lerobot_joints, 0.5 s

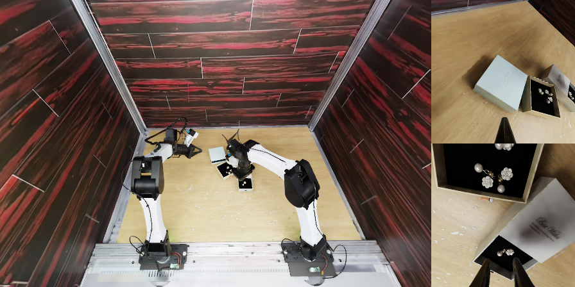R joints 37 122 101 -68 0 -1, 327 -55 68, 0 1 -100, 62 -79 -1, 27. L joints -1 122 86 -23 54 23, 481 164 101, 30 -81 -51, -73 -54 43, 0. Camera -112 61 892, 63 1 -78, -1 -100 -3
{"right_j1.pos": 36.8, "right_j2.pos": 122.1, "right_j3.pos": 100.6, "right_j4.pos": -68.1, "right_j5.pos": -0.4, "right_j6.pos": -1.5, "right_grip.pos": 28, "left_j1.pos": -1.0, "left_j2.pos": 121.8, "left_j3.pos": 85.9, "left_j4.pos": -22.7, "left_j5.pos": 53.9, "left_j6.pos": 22.9, "left_grip.pos": 0}

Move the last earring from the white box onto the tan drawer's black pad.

{"right_j1.pos": 36.2, "right_j2.pos": 118.2, "right_j3.pos": 93.7, "right_j4.pos": -66.1, "right_j5.pos": 0.2, "right_j6.pos": -1.6, "right_grip.pos": 28, "left_j1.pos": -1.0, "left_j2.pos": 121.8, "left_j3.pos": 85.9, "left_j4.pos": -22.7, "left_j5.pos": 53.9, "left_j6.pos": 22.9, "left_grip.pos": 0}
